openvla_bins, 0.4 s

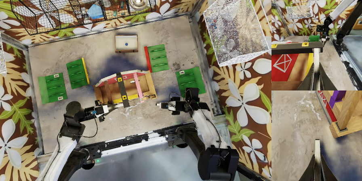R 178 89 824, -65 2 76, 4 -100 6, 11. L -100 79 657, 94 -23 24, 26 96 -8, 11. Camera 867, 0 -8 -100

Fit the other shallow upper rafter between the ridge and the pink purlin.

126 132 94 127 119 123 0 128 128 128 128 128 128 0
